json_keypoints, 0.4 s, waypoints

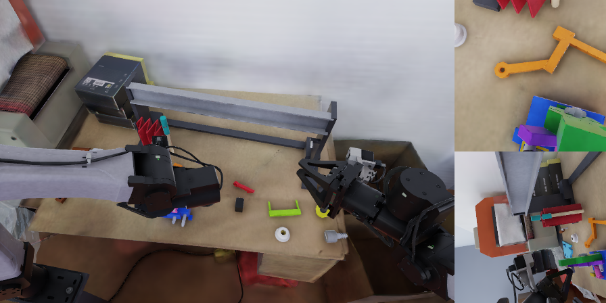R 260 -139 212, 53 84 -14, -15 -6 -99, 25. L 223 158 103, 48 29 -82, 32 -94 -15, 0. Camera -49 -39 673, 57 10 -81, 17 -99 0
{"right": {"points": [196.0, -239.3, 228.4, 263.4, -137.7, 234.4, 256.4, -140.5, 189.7]}, "left": {"points": [164.7, 122.9, 202.2, 225.7, 148.9, 101.7, 219.4, 167.7, 104.7]}}

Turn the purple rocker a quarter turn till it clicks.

{"right": {"points": [195.9, -239.1, 229.2, 263.5, -137.5, 234.6, 256.4, -140.7, 189.7]}, "left": {"points": [163.1, 124.7, 205.6, 225.3, 148.5, 105.2, 219.1, 167.4, 107.8]}}
